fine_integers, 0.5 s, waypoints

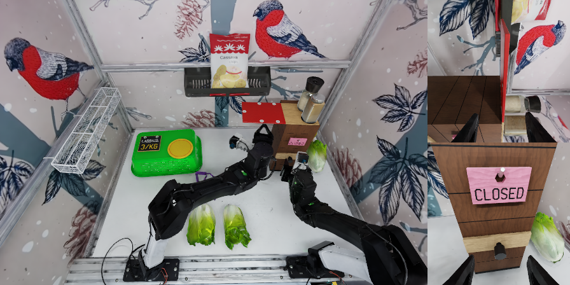R 356 -277 183, 96 -23 -17, -23 -97 0, 61. L 398 -126 332, 96 -26 0, 0 0 100, 51. Camera -130 67 884, 66 0 -75, -2 -100 -1
35636,-27709,18271,22757,-2686,19184,6081,39791,-12557,33206,13245,10043,10148,5140

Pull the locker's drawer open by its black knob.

35342,-27406,16336,22582,-3008,19164,6066,39789,-12557,33214,13263,10054,10126,5201
